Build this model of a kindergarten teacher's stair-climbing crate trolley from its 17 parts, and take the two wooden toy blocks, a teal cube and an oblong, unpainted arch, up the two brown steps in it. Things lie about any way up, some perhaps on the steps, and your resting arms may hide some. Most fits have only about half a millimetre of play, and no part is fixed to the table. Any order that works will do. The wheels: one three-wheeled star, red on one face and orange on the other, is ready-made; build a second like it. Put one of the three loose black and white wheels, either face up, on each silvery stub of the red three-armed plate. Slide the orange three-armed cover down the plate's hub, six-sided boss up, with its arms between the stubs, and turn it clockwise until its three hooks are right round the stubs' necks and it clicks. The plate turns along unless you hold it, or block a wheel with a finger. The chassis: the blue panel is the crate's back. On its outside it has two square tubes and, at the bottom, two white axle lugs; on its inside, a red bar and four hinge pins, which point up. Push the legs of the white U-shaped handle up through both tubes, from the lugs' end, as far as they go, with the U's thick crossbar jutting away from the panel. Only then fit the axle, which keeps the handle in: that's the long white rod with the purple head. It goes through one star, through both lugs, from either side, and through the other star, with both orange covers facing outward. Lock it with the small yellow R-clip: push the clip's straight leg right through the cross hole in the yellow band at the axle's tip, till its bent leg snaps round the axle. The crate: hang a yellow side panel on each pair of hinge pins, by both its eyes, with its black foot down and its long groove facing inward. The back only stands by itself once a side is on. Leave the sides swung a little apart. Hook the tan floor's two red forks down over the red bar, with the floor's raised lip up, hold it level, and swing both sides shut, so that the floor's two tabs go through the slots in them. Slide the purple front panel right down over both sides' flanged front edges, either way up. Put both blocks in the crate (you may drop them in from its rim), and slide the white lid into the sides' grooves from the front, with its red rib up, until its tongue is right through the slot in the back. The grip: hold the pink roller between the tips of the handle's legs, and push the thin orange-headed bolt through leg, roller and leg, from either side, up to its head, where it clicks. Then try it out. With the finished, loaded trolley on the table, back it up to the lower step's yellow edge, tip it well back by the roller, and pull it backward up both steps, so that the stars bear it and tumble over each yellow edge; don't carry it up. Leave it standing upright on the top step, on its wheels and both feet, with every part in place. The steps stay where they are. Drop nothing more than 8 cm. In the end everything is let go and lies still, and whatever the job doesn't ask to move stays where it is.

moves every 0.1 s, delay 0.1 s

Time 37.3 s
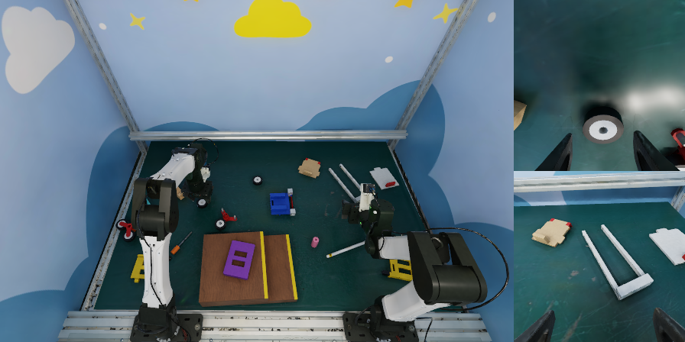C551 R584707382500544590600502500092 L441720390500600499598500481055

L502513499
L502512499
L502510499
L502507499
L502506499
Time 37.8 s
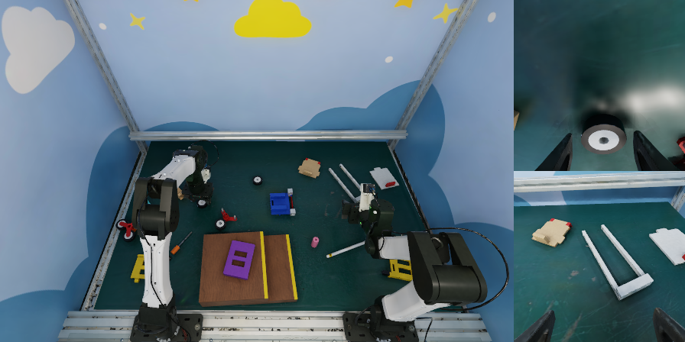C551 R584707382500544590600502500092 L441722391500600500598500481055

L502505498
L502505498
L502504498
L502502499
L502501500
